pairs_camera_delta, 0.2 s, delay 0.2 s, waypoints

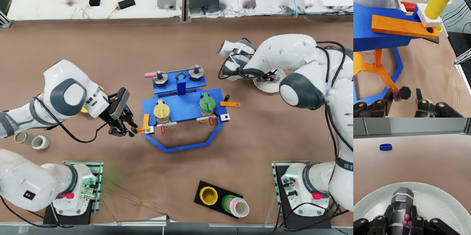R 526 -225 1035, 88 36 31, -27 92 -30, 30. L -180 54 759, 54 58 61, -18 79 -59, 36. Camera 934, -2 -33 -94

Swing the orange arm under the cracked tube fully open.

R: position x=+1 y=+7 z=-5 rotation rx=-0.7 ry=-0.1 rz=-0.2 grip=+1 | L: position x=+3 y=+11 z=-5 rotation rx=-1.2 ry=-0.1 rz=+0.9 grip=+1
